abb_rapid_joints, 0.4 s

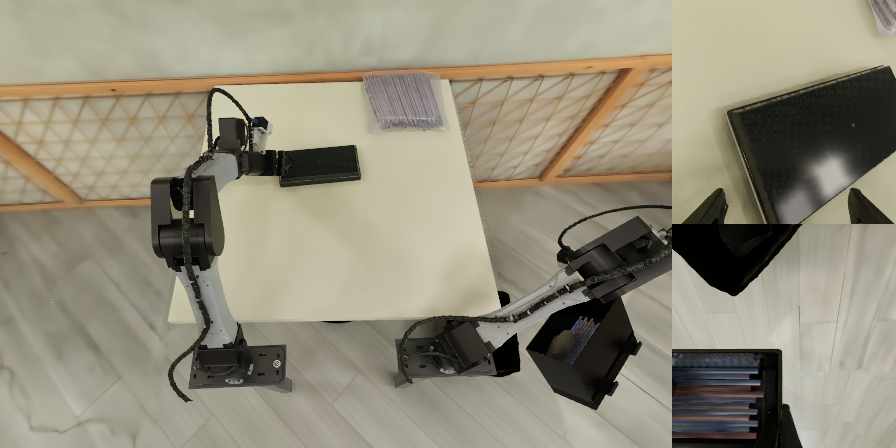R joints -67 143 102 -49 11 -108, 147 -659 -73, -17 -7 -98, 64 -76 -6, 2. L joints 0 121 82 -15 28 2, 513 145 65, 51 -48 -71, -32 -88 36, 78. Camera -102 -1 859, 47 0 -89, -4 -100 -2
T_ROB_R: MoveAbsJ [-67.0,142.9,101.6,-49.1,10.6,-107.5], vmax, fine, tool0;
T_ROB_R: g_MoveTo 2.4;
T_ROB_L: MoveAbsJ [-0.2,120.7,81.8,-15.3,28.4,2.5], vmax, fine, tool0;
T_ROB_L: g_MoveTo 77.9;

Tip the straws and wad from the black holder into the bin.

T_ROB_R: MoveAbsJ [-67.2,142.5,101.6,-50.6,10.2,-107.2], vmax, fine, tool0;
T_ROB_R: g_MoveTo 0.0;
T_ROB_L: g_MoveTo 77.8;
